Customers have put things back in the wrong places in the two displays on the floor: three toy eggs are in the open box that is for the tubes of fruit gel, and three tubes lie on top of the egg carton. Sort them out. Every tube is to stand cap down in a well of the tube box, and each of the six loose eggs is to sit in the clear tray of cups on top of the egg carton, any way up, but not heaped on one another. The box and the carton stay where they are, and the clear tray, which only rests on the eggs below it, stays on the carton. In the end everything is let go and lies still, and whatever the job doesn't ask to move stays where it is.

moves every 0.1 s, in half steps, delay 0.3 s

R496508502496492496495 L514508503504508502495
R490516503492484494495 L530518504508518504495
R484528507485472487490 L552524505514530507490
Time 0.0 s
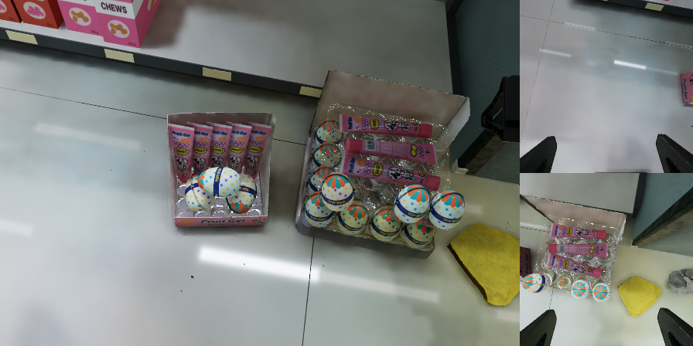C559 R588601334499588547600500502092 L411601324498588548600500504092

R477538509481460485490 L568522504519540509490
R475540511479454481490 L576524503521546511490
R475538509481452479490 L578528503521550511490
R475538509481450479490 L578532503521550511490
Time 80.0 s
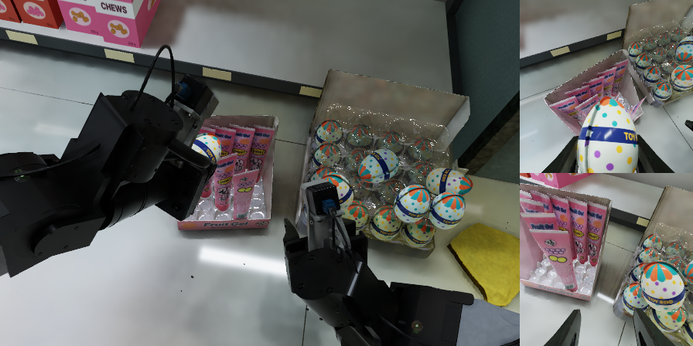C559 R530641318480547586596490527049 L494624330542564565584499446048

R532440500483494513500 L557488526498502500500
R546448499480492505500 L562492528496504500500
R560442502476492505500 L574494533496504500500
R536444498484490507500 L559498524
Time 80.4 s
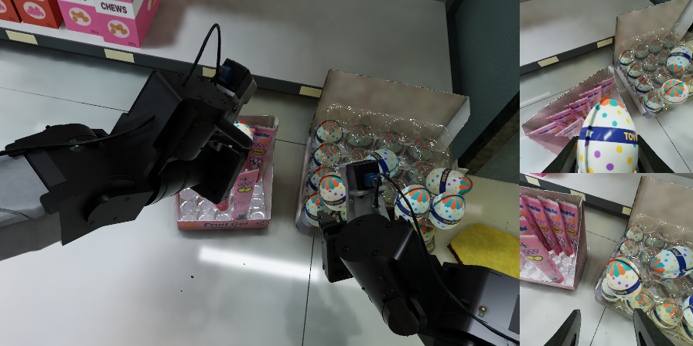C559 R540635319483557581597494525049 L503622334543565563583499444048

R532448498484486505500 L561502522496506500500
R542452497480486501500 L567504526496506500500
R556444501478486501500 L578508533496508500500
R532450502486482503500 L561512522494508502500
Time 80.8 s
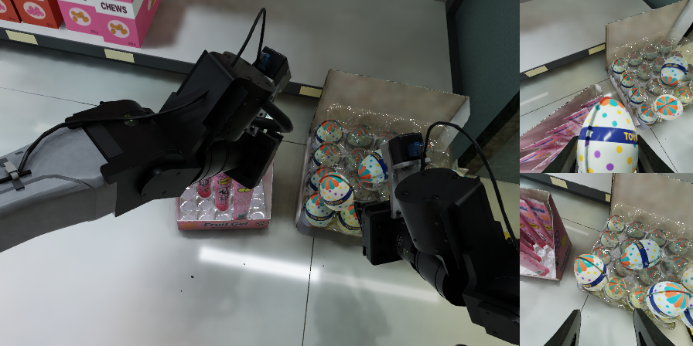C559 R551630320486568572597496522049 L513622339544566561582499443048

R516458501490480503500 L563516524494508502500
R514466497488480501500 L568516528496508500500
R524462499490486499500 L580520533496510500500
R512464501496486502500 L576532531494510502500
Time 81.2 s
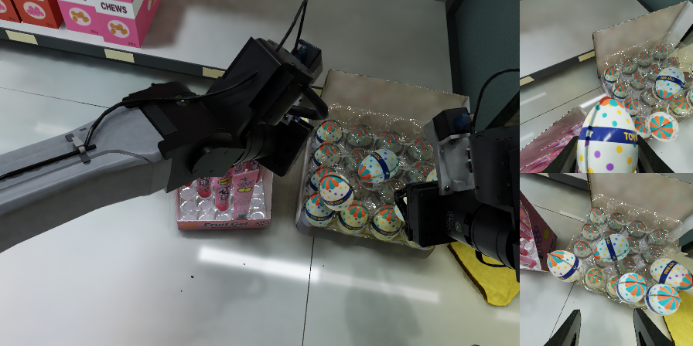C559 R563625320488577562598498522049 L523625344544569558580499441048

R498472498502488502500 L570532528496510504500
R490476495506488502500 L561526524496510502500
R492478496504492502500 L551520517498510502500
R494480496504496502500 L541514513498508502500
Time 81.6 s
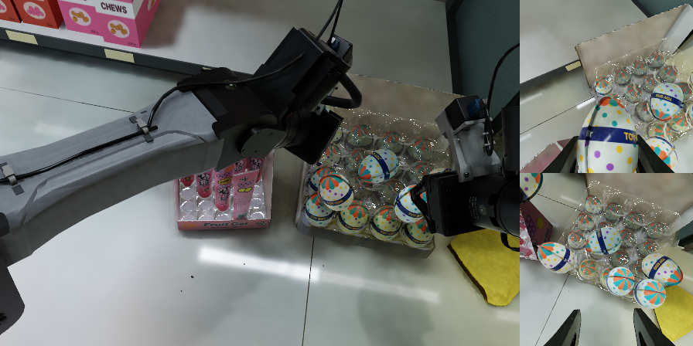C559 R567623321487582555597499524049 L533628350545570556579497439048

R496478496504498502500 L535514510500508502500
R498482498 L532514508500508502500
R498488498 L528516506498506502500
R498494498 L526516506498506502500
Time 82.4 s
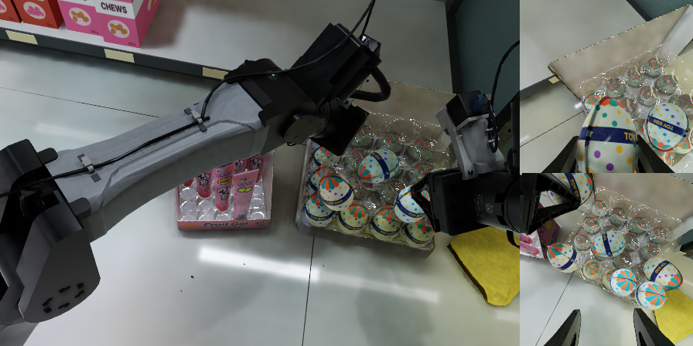C559 R566621321484581556596499528049 L543632356546571553577497437048

L514512497500506502500
L512510497
L510510499
L510510499
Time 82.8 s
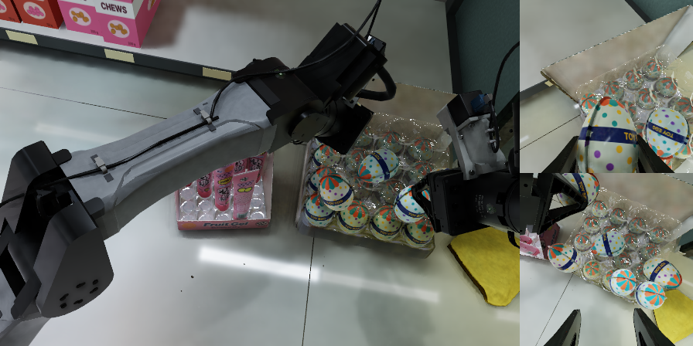C559 R566620321484581556596499528049 L545633356546571553577497436048

L510510497
L510508499
L506504498
hold
hold
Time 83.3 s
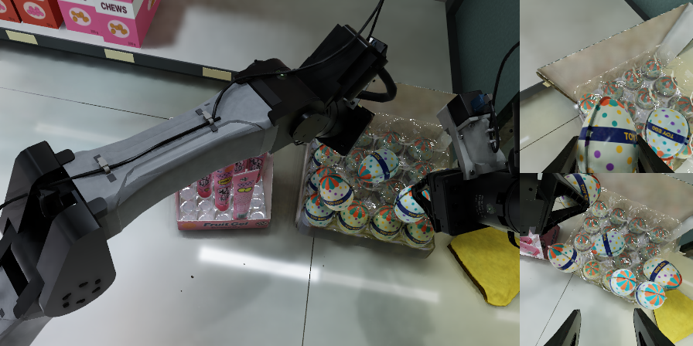C559 R566620321484581556596499528049 L545634356547571552576497435048

hold
hold
L506514502498504500500
L512528505496508498500
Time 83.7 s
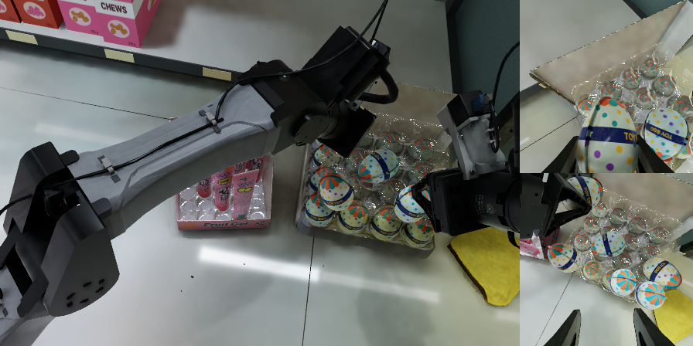C559 R566620321484581556596499528049 L546634356547571552575497434048

L514546507498508500500
L511562513
L503566510
L496574508494500506500
L492560505494500506500
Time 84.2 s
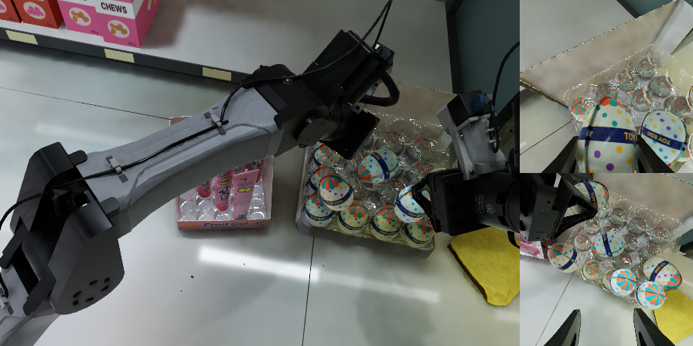C559 R566620321484581556596499528049 L549636356551570550573496432048

L490544503496500506500
L490530501
L490526503
L488526503496498504514
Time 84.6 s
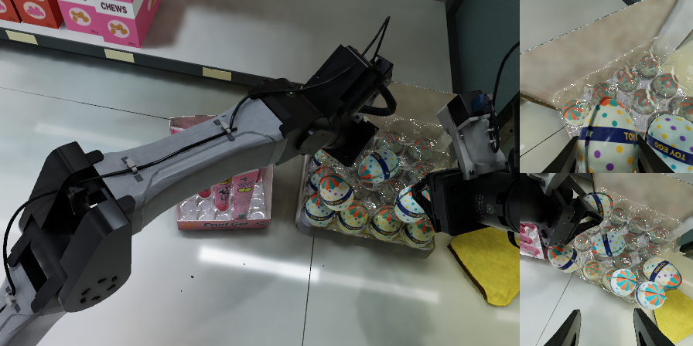C559 R566620321484581556596499528049 L551642357551570549572496431048

L488526503496498504510
L492522502
L492516504
L494510504
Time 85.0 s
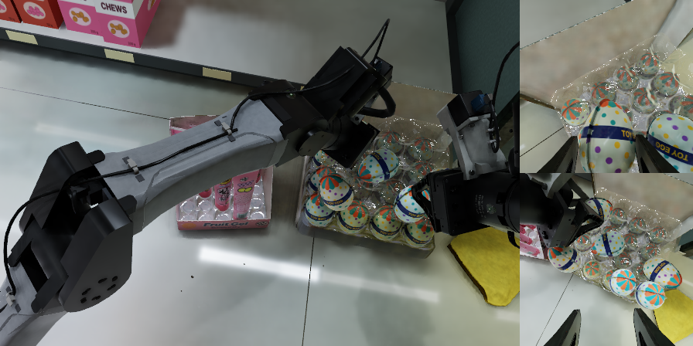C559 R566620321484581556596499528049 L550644357551571548572496430060

L494508504
L496502504
L490490497496490504500
L483480489492482507500
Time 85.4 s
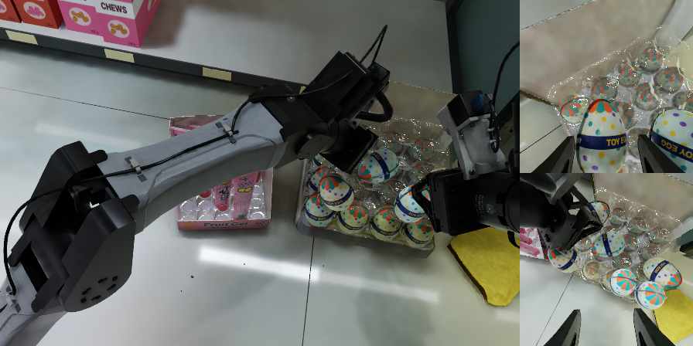C559 R566620320484581556596499528049 L550645356550572548572496430059

L477460481489474509500
L479432483492466507500
L462412470496464504500
L451404455498466502500
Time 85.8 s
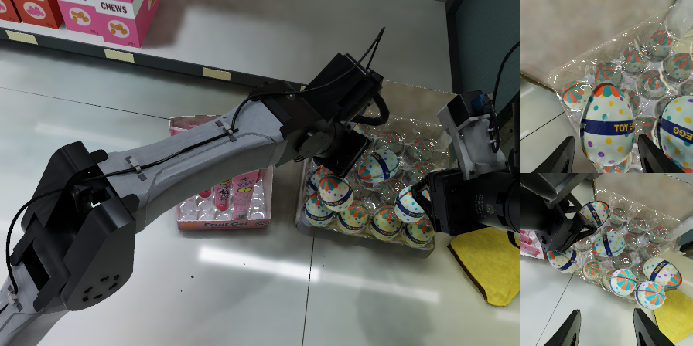C559 R566620320484581556596499528049 L546648355543578544574497433059

L437408448500474500500
L435388450506480494500
L433382452511486491500
L452400463511490491500
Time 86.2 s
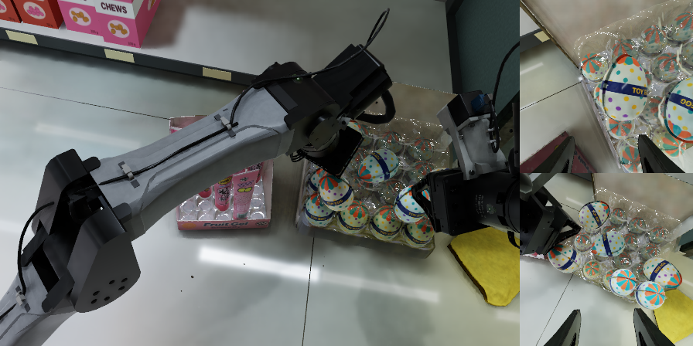C559 R566620320484581556596499528049 L538644349528586542583500445059

L450418465510494493500
L442430462510496493500
L429430456512496495500
L444424468512496493500
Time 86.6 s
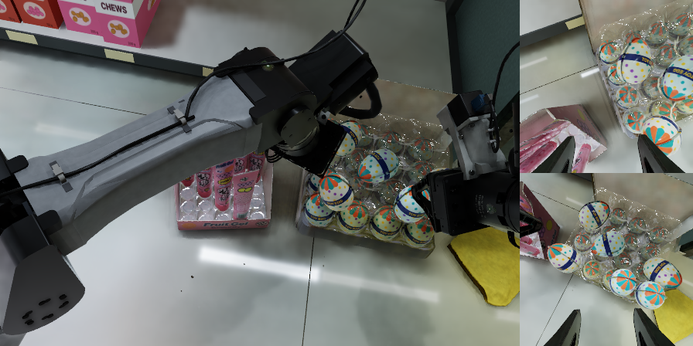C559 R566620320484581556596499528049 L528633343527586544586499450059

L442424472517500489500
L431436474519502489500
L414442467519506491500
L431442478518504493500
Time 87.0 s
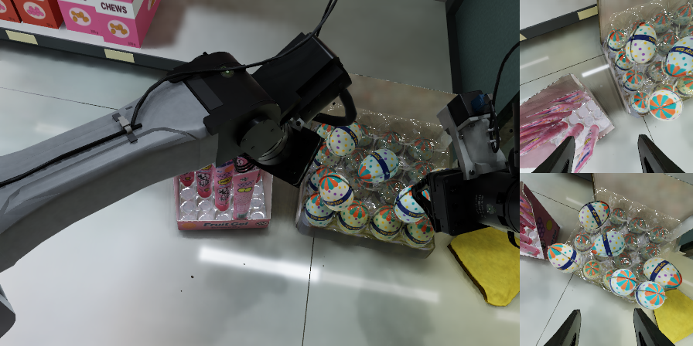C559 R566620320484581556596499528049 L520628337528585545586499450059

L433444478519508491500
L435454478519510491500
L429460476516510493500
L441456478516510493500
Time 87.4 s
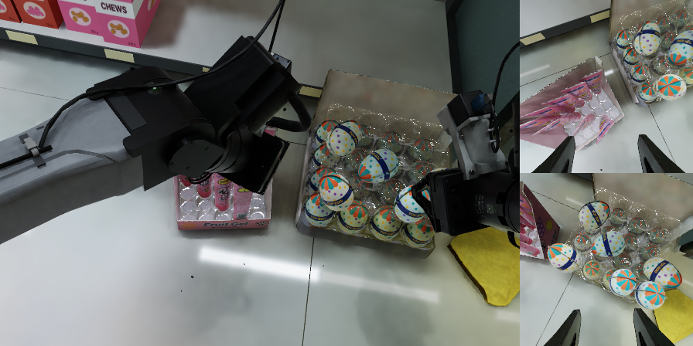C559 R566620320484581556596499528049 L508623333533579551585498448059

L457460479514510493500
L465466482512510495500
L471470484510508495500
L475470486510506495500
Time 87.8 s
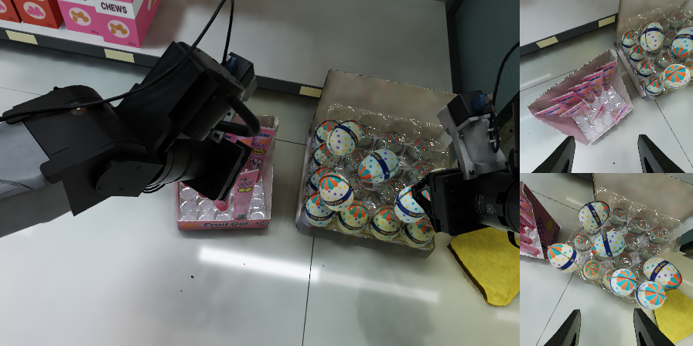C559 R566620320484581556596499528049 L499621330536576554584499445059

L477470489510506493500
L477470489510504493500
L477470489510504495500
L479470487510506495500
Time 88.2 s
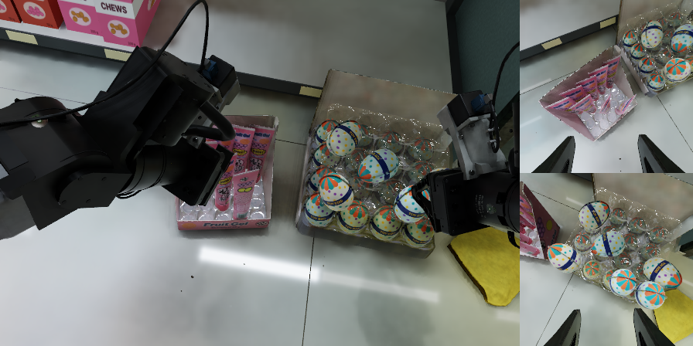C559 R566620320484581556596499528049 L495620329538574555582500443059

L483470489508504495500
L489472491506504494500
L492474494506502496500
L494476494506502496500
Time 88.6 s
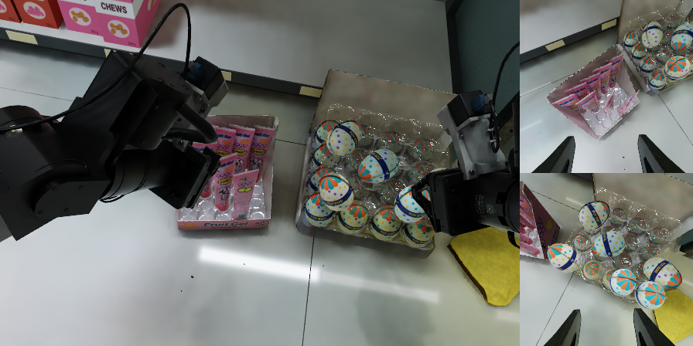C559 R566620320484581556596499528049 L492619328540572557581501442059

L494476494506502496500
L494478494506502496500
L494480494504500496500
L496488496
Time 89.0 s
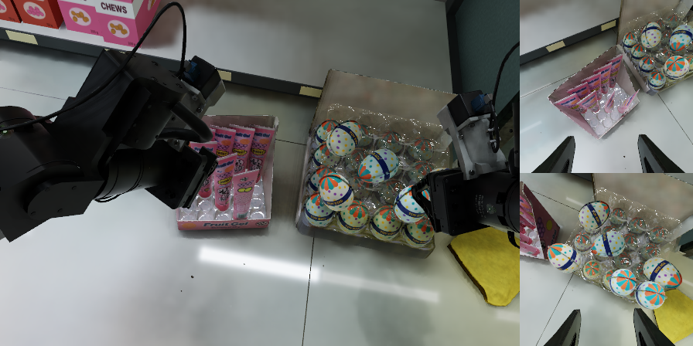C559 R566620320484581556596499528049 L492619328541572557581500441059

L498496498
hold
hold
hold
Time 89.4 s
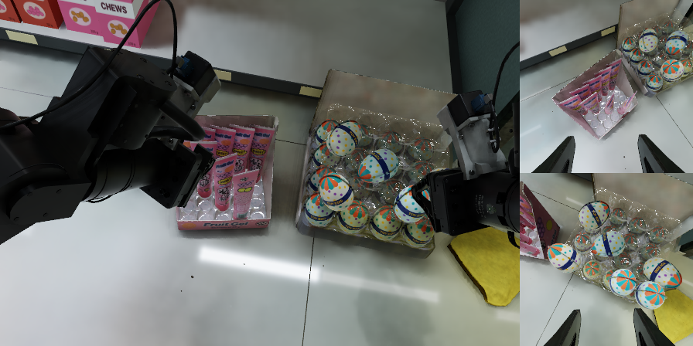C559 R566620320484581556596499528049 L491616327542570558581500441059

hold
hold
hold
hold
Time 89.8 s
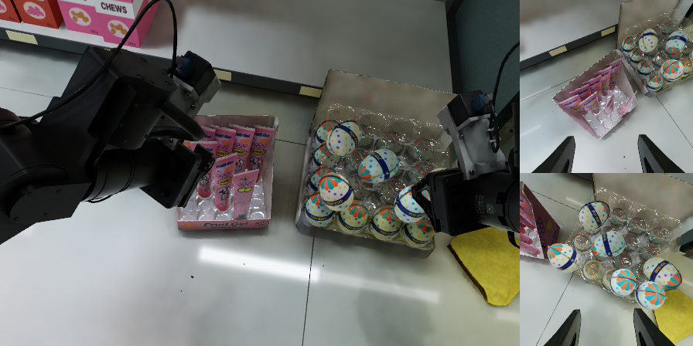C559 R566620320484581556596499528049 L491616327542570558581500441059

hold
hold
hold
hold
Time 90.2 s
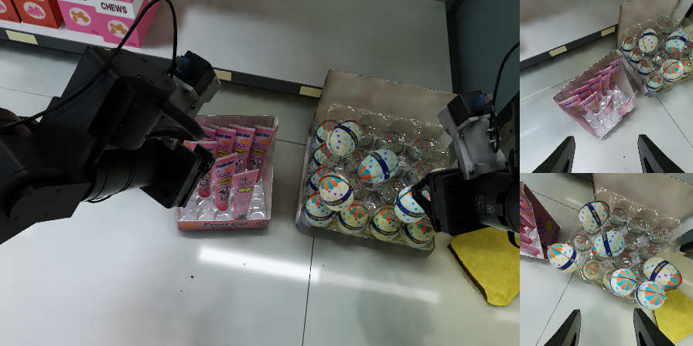C559 R566620320484581556596499528049 L491616327542570558581500441059

hold
hold
hold
hold
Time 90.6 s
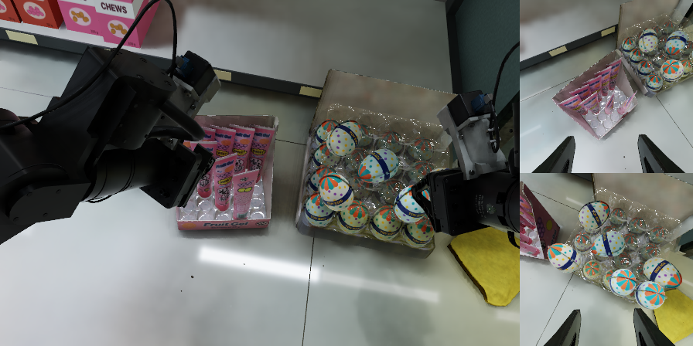C559 R566620320484581556596499528049 L491616327542570558581500441059

done
